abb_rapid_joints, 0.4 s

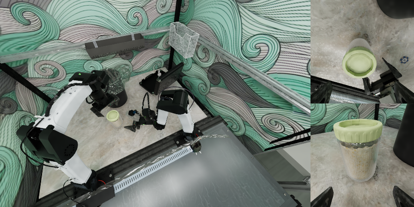R joints 47 114 26 74 -11 -2, 262 37 57, 49 84 -23, 86 -51 -1, 94. L joints -33 108 109 -87 0 -60, 300 106 193, 5 -4 -100, 45 -89 5, 96. Camera -119 0 720, 53 -24 -81, -42 -91 0
T_ROB_R: MoveAbsJ [47.5,114.2,26.1,74.5,-11.2,-2.1], vmax, fine, tool0;
T_ROB_R: g_MoveTo 94.4;
T_ROB_L: MoveAbsJ [-33.1,108.2,108.8,-87.5,0.5,-60.0], vmax, fine, tool0;
T_ROB_L: g_MoveTo 95.6;

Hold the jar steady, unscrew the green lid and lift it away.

T_ROB_R: MoveAbsJ [49.3,118.3,30.9,73.7,-9.1,-1.4], vmax, fine, tool0;
T_ROB_R: g_MoveTo 95.4;
T_ROB_L: MoveAbsJ [-33.0,108.8,103.4,-83.9,0.5,-59.9], vmax, fine, tool0;
